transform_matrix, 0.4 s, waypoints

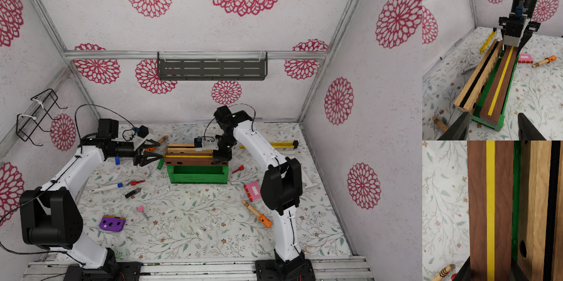R 381 -70 167, 3 35 -94, 100 -2 2, 34. L 373 151 236, 26 -87 -42, -96 -28 -1, 57. Camera -117 -51 881, 64 0 -77, -1 -100 -1
right matrix: 0.014 0.999 0.030 0.381 0.936 -0.024 0.351 -0.070 0.352 0.023 -0.936 0.167; gripper: 0.034
left matrix: 0.112 -0.960 0.255 0.373 -0.403 -0.279 -0.872 0.151 0.908 -0.005 -0.419 0.236; gripper: 0.057

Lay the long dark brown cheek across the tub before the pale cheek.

right matrix: 0.020 1.000 0.006 0.378 0.939 -0.020 0.344 -0.073 0.344 -0.001 -0.939 0.156; gripper: 0.000
left matrix: 0.113 -0.963 0.245 0.373 -0.402 -0.270 -0.875 0.151 0.909 0.001 -0.417 0.235; gripper: 0.058
